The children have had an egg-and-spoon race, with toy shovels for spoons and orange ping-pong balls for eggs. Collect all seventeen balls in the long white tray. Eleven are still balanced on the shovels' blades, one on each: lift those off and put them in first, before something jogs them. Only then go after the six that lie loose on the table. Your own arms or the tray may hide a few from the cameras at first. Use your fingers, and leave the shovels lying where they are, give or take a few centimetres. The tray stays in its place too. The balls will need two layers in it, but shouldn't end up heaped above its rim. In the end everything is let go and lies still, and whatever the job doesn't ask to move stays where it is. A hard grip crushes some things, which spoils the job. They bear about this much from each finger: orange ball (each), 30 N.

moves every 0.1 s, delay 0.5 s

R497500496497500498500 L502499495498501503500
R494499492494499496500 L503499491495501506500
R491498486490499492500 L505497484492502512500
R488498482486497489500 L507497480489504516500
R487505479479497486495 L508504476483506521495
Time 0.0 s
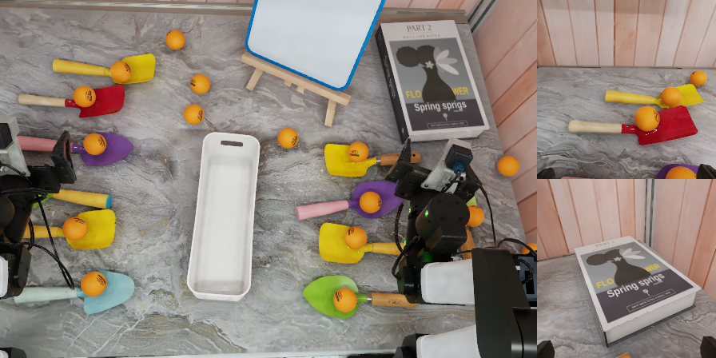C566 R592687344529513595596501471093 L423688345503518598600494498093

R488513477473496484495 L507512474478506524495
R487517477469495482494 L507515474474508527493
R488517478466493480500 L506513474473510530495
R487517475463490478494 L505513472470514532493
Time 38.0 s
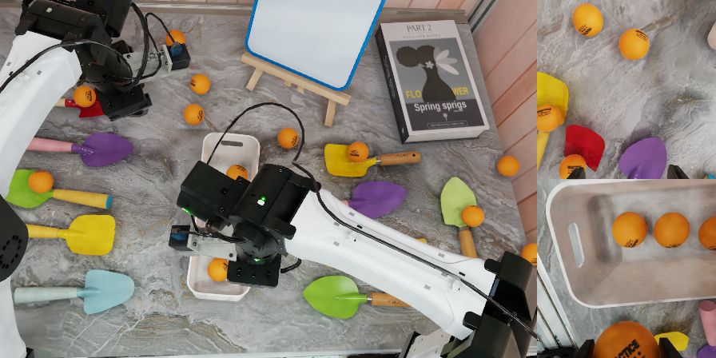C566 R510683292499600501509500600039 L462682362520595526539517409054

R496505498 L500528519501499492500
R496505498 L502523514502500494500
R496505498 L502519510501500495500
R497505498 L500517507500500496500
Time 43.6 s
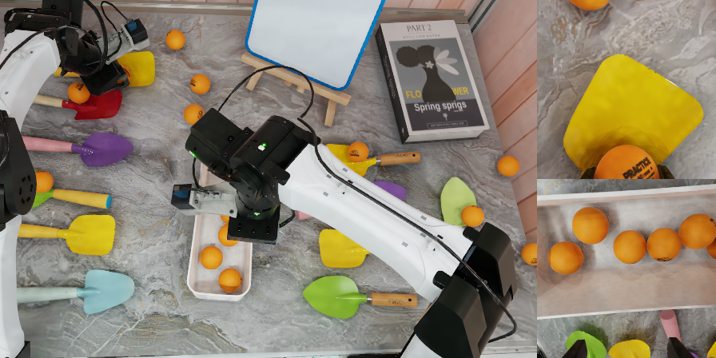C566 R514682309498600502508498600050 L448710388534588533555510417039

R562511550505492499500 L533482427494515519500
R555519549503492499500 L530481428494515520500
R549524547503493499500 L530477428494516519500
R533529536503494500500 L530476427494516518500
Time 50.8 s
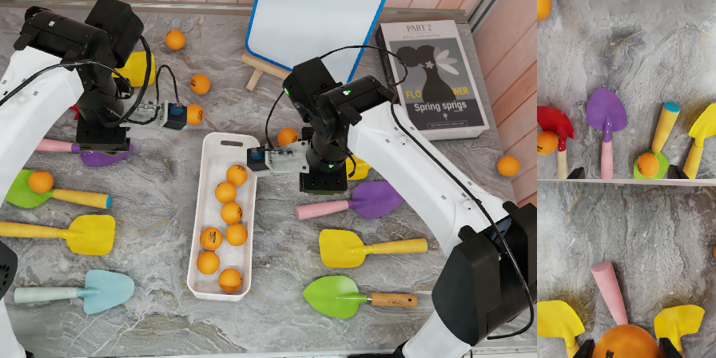C566 R533689324500600502499498600039 L454679343499600510502510400054

R460488465500507499500 L477530537502506499500
R462494467499506499500 L488533526501506498500
R471502475499506498500 L498529512500505498500
R477506481499505499500 L503524510500504497500
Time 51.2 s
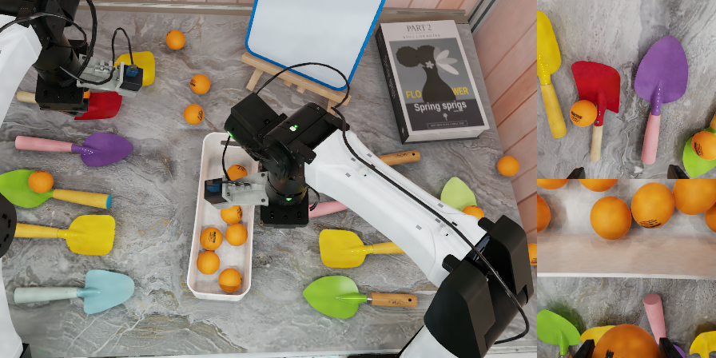C566 R519686309501600500500500600039 L436682362498599516502516401054

R486506491500505500500 L503518508500503497500
R491505498501504501500 L503514506500503498500
R494502501501502502500 L502511504500503498500
R495501501 L502511503499503498500
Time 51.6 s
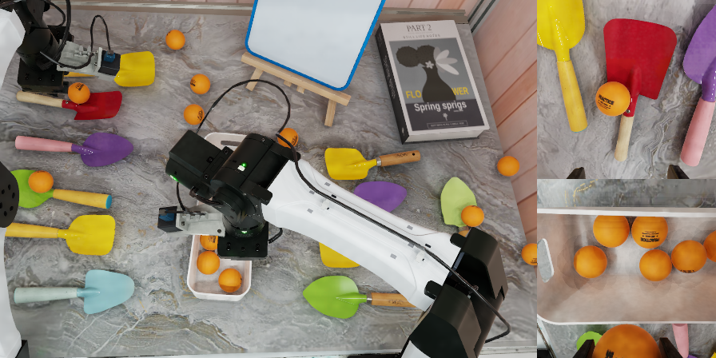C566 R506684298501600500501500600039 L429690371497598517500517402054

R497501500 L502510502499502498500
R497500500 L502509502499502498500
R498500500 L502509502499502498500
R498500499 L502509502499502498500
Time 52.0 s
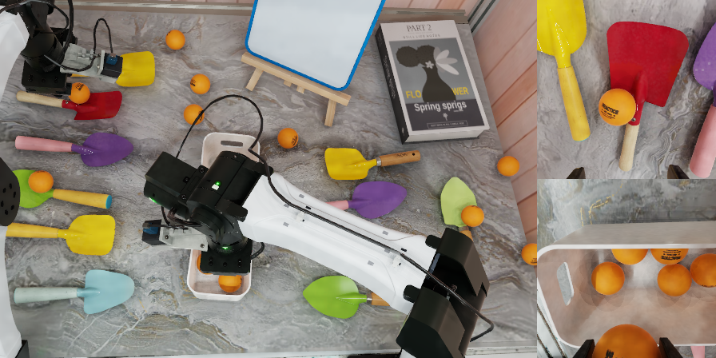C566 R503687295503600499505501600039 L429692372498598518499518402054

R498500500 L502509502499502498500
R498500499 L502509502499502498500
R498500499 L502509502
R498500499 L501507501
R498500500 L500504500
R498500500
R498500500
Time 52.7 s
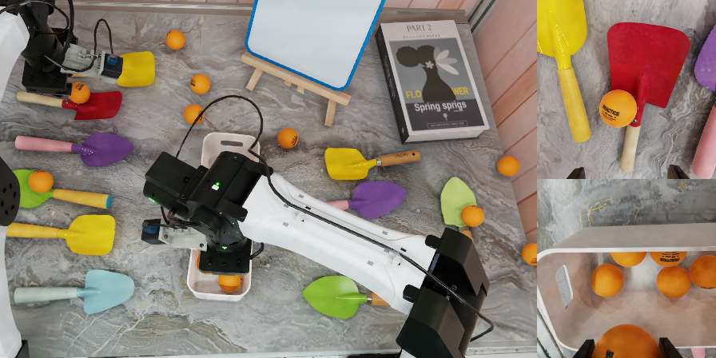C566 R503687295502600499505501600039 L429692372498598518498518402054

R498500499
hold
L499501499
hold
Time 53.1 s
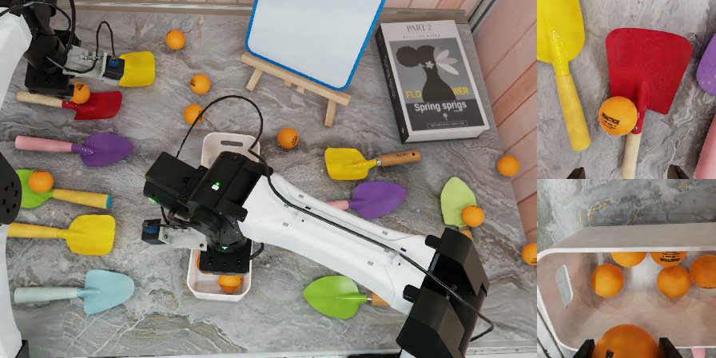C566 R503687295502600499505501600039 L430694373500598518497518402054

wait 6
R499511504 L500501501500486496500
R499521508 L500502502500472493500
R498534510 L500505504500460490500
R496540511 L501508505499453488500
R494536511 L501516507499450487500
R493531511502500503500 L502523509498449487500
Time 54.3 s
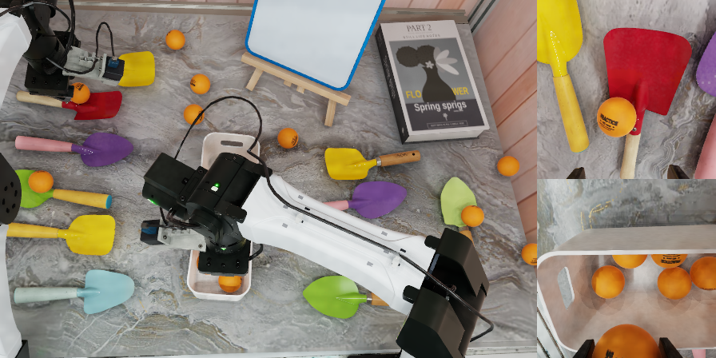C566 R503687295502600499505501600039 L430695372500599517498517402054

R493520510502500504500 L502532511498457490500
R494514509502500503500 L502536513499466492500
R496508508502500503514 L501533512500478495500
R497507507501499502511 L501526511501487497500
